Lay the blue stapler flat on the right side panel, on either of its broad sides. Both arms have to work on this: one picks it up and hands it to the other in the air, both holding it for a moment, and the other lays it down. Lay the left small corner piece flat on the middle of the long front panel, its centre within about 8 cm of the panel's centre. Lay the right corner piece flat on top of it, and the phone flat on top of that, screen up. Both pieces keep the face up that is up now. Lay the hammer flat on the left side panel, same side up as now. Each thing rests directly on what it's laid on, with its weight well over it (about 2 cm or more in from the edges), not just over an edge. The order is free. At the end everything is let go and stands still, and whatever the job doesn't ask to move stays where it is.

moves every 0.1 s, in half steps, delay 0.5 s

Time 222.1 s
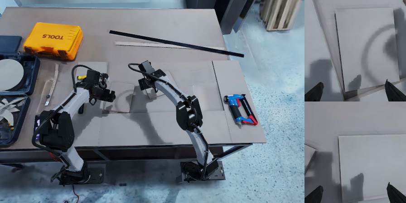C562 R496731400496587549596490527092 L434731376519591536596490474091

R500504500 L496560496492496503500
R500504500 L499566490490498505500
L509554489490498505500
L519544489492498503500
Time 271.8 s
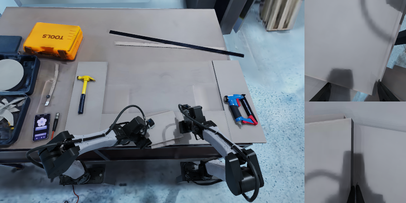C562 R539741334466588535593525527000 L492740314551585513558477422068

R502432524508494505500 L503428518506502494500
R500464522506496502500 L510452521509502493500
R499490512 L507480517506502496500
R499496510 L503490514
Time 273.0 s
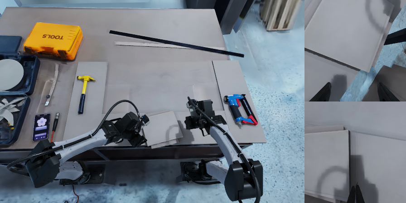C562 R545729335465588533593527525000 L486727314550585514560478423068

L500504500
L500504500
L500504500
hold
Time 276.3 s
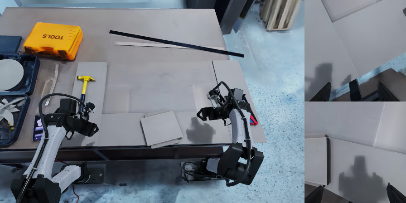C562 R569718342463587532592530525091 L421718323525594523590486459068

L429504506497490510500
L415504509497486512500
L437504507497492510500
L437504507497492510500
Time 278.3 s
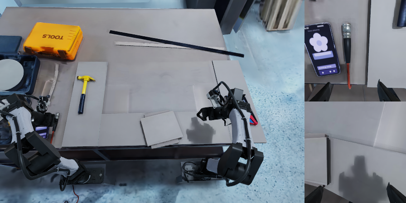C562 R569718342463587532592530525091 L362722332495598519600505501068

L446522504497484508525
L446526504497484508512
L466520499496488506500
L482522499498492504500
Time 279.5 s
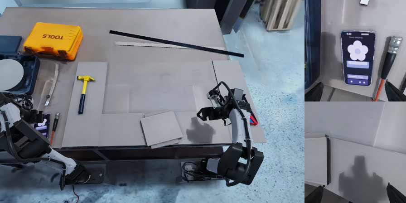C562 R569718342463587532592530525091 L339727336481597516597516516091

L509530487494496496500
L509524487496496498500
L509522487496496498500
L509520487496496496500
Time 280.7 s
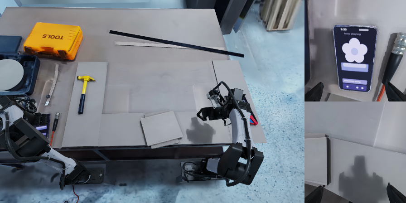C562 R569718342463587532592530525091 L340734335483598513597515517091

L510548495496504496500
L517556493493504491500
L514556495494504494500
L508548499496506496500
L506538498498506496500
L504532498498504496500
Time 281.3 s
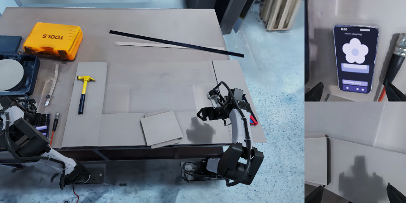C562 R569718342463587532592530525091 L340736334482597514597515518091

L502528498
L500526496
L502522496
L500516504500506498500
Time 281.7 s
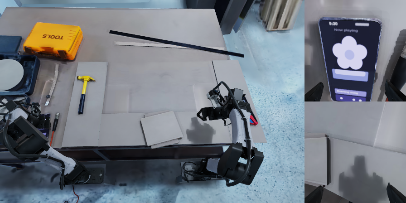C562 R569718342463587532592530525091 L341744333484598512597514518091

L497510510502506500500
L495506514504508502500
L495506514504508502500
L501508508500506500500
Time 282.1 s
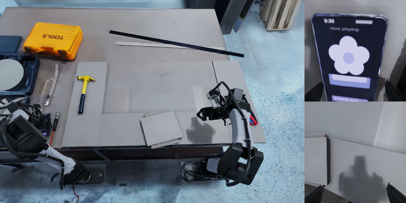C562 R569718342463587532592530525091 L341747333484598512597514518091

L506510504498506498500
L506510504498506498500
L504508502498506498500
L504508502498506498500
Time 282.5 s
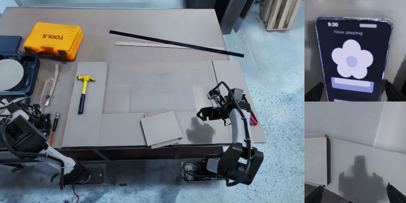C562 R569718342463587532592530525091 L339748334482598513597515519091

L504508502498506498500
L504508502
L504508500
L502508500
L502508500
L502508500
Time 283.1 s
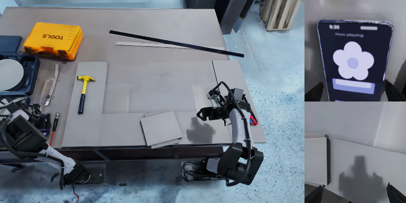C562 R569718342463587532592530525091 L339748334482597514597516518091

L502508498
L502508498
L498504498
L492498497
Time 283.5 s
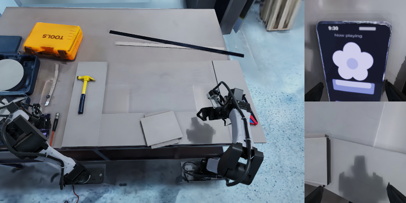C562 R569718342463587532592530525091 L339748334482597514597516516091

L488498497
L484498497
L480498496500500496500
L478498496500500494500
L476500496501500492500
L476500496503498490500
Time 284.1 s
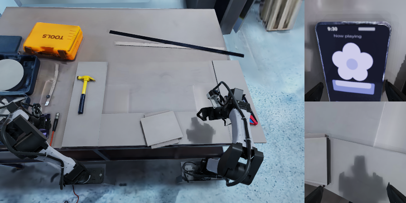C562 R569718342463587532592530525091 L339748335483597514598515515091

L480500496503498490500
L482500497503498490500
L484498497500498494500
L486498497500498496500
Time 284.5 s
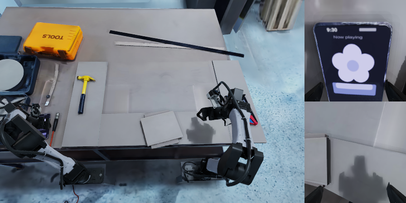C562 R569718342463587532592530525091 L338748335488598515599510514091

L492498497
L496498498
L496498498500498500479
L496498498500498500479
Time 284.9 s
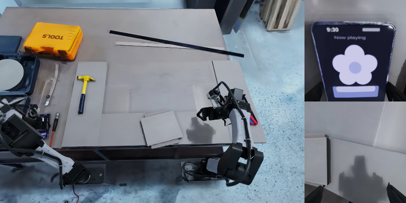C562 R569718342463587532592530525091 L337749335496599517599501514091

L496498498500498500484
L496498498500496500484
L496498498500496500484
L496498498
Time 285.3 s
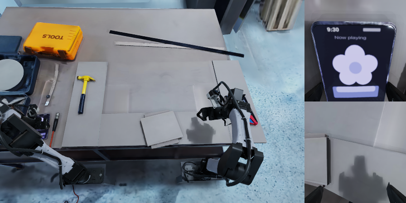C562 R569718342463587532592530525091 L337749335497599516599501514091

L496498498
L496498498
L496498498
L496498498
L498498498
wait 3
L500458500
L500420500
L499390508
L494368524511504513490
L517366533515504515490
L541372537517504517490
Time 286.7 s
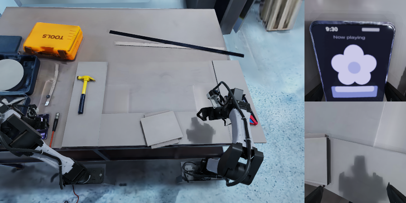C562 R569718342463587532592530525091 L337749334497599516599500515087

L567400541515504515490
L581428540513506513490
L592452529509504509490
L569466517508502507490
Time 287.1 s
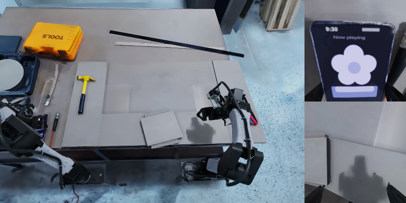C562 R569718342463587532592530525091 L339742331504599509598495517087

L565464519508500507490
L571462522509500509490
L588460525509502509490
L571462522511502509490
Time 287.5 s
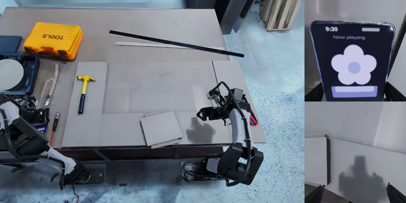C562 R569718342463587532592530525091 L349729335500599513599498516087

L567464519511500507490
L573468518509498507490
L589466521509500507490
L569466517509500507490
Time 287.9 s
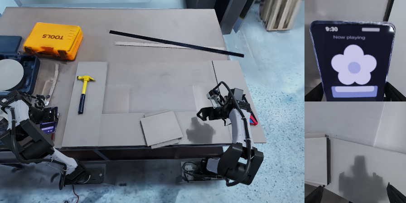C562 R569718342463587532592530525091 L360728337500599511599498516087

L567466515510498505490
L573470514510498505490
L591470513508500505490
L571470510510500503490
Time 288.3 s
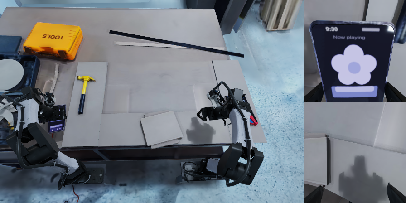C562 R569718342463587532592530525091 L372726339499599511599499516087

L569470509510498503490
L574470508508498505490
L590470509508500505490
L570472507510498503490
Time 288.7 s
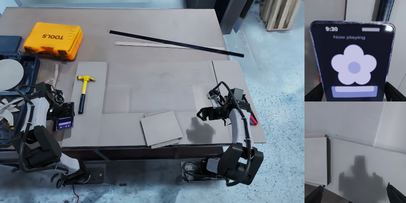C562 R569718342463587532592530525091 L383725342498599512599500516087

L566468507512496503490
L572468506512496503490
L588466509512500503490
L566466507512498503490
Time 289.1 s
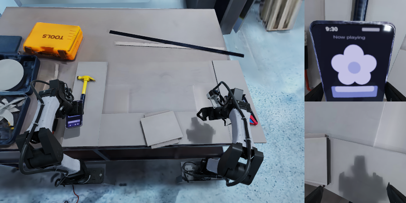C562 R569718342463587532592530525091 L396724344498599511599501515087

L563464509512496503490
L571462512514496503490
L587464515514500501490
L567468513514498501490
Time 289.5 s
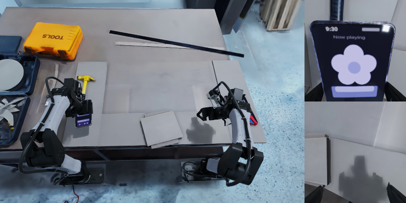C562 R569718342463587532592530525091 L408723345497599510599501515087

L565474509510498501490
L572476506510498503490
L588476505510500501490
L568476505510498501490
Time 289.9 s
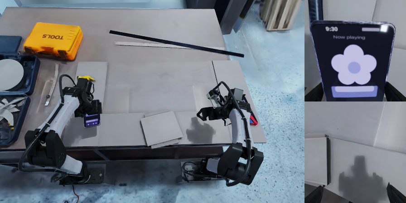C562 R569718342463587532592530525091 L419722345496599510599502516087

L566476505510496499490
L572478502510496501490
L590478499510500501490
L570478500510500499490
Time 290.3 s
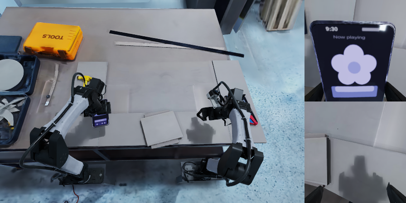C562 R569718342463587532592530525091 L429721345496599511599503516087

L568478497512498499490
L573478496512498499490
L591480493510500499490
L571480494508500499490
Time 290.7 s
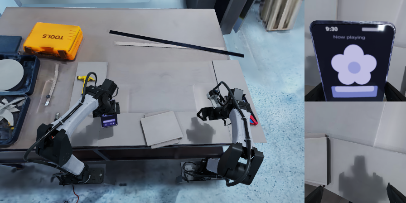C562 R569718342463587532592530525091 L442721344495599511599503517087

L569480493510498499490
L575478494510498497490
L591480489510500497490
L573480492510500497490
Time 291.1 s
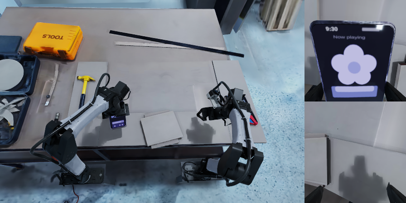C562 R569718342463587532592530525091 L454722342494599511598504517087

L571480492510500497490
L575478490510500499490
L591480487510500497490
L575480490510502497490
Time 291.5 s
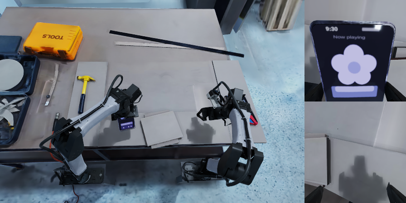C562 R569718342463587532592530525091 L465722340494599511598504518087

L571480490508500497490
L575478490508500497490
L591480487510502495490
L575482486510502495490
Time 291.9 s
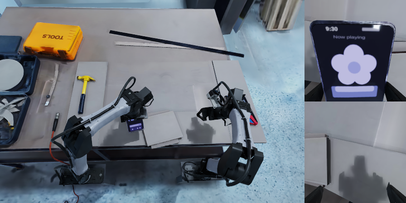C562 R569718342463587532592530525091 L477723338493599512598505518087

L574482484508502497490
L577480486508500497490
L593482485510502495490
L572482484508504495490
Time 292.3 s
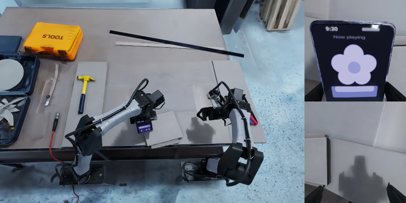C562 R569718342463587532592530525091 L488723336493599512598505519087

L566498483508502495490
L563506487508502497490
L555506488508502497490
L535520487506504496490
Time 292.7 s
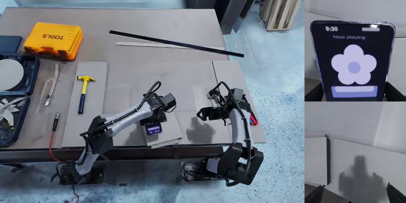C562 R569718342463587532592530525091 L500724334492599512598505519087

L519520491506504496490
L510520495506504496490
L505512492506504498490
L505504492506506498490
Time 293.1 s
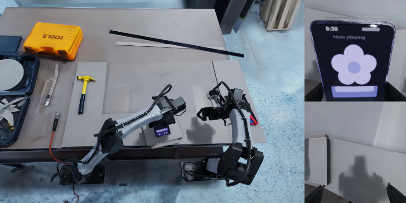C562 R569718342463587532592530525091 L509726333493599513598504520087

L507496492506506496490
L509492493508506497490
L507486492508506497490
L507488492506506496490
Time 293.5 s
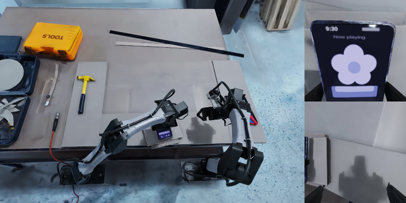C562 R569718342463587532592530525091 L512736332492599512598505520087

L507492491504506496490
L507496491504506496490
L505498490504506496490
L505498490504506498490
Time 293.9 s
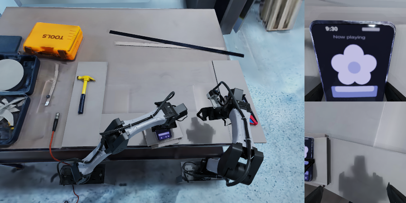C562 R569718342463587532592530525091 L512740332491599513598506521087

L505496490504506498490
L505496490502506498514
L505496490502506500506
L505496490502506500500
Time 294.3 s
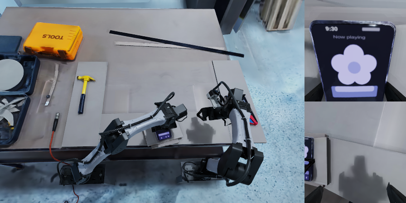C562 R569718342463587532592530525091 L512740332492599514598505521087

L505496490502506500500
L505496490502506500500
L503496490
L503496490
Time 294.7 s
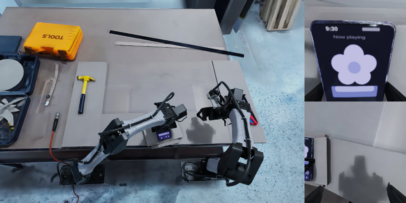C562 R569718342463587532592530525091 L513740332493599514598504521089

L503496490
L503496490
L503498490
L503498492
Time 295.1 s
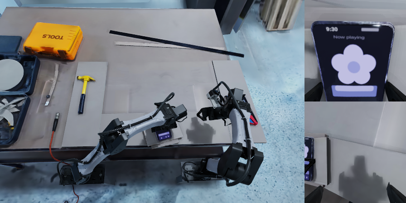C562 R569718342463587532592530525091 L513740332493599515598504520091

L502498496
hold
hold
hold
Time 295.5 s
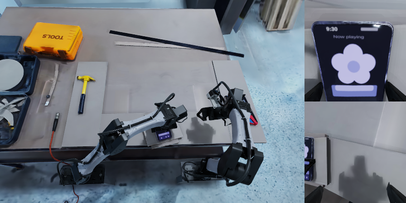C562 R569718342463587532592530525091 L513740332493598517598504520091

hold
hold
hold
L502482502
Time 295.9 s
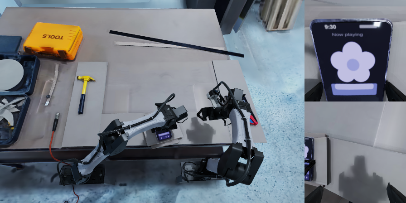C562 R569718342463587532592530525091 L513740331493598516598504518091

L502466502
L506436506
L509412515506498494500
L501402518508498495500
L488408519508496497500
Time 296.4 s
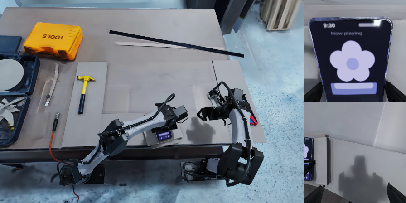C562 R569718342463587532592530525091 L513740331493599515598504518091

L462434519506496498500
L442454524506496498500
L426462518506496500500
L418452524508496497500
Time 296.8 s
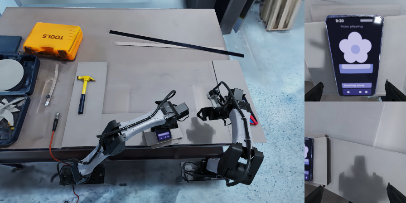C562 R569718342463587532592530525091 L513729328493599513598504517091

L414452523510496495500
L412460521508496497500
L430470521508496499500
L442476520506498500500
